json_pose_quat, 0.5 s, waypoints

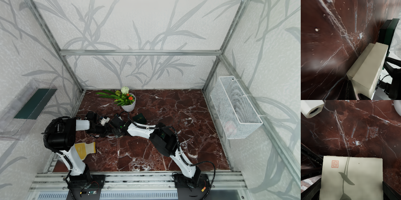R 325 139 33, 46 28 -84, 53 -85 0, 87. L 318 198 11, 18 -77 -61, 15 -59 79, 0. Camera -115 -59 905, 63 -1 -77, -1 -100 0
{"right": {"position": [0.325, 0.139, 0.033], "rotation": [0.075, -0.922, -0.265, -0.272], "gripper": 0.087}, "left": {"position": [0.318, 0.198, 0.011], "rotation": [0.437, 0.891, 0.109, 0.047], "gripper": 0.000}}

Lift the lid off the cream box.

{"right": {"position": [0.324, 0.139, 0.031], "rotation": [0.074, -0.922, -0.269, -0.268], "gripper": 0.084}, "left": {"position": [0.321, 0.191, 0.010], "rotation": [0.439, 0.890, 0.108, 0.050]}}
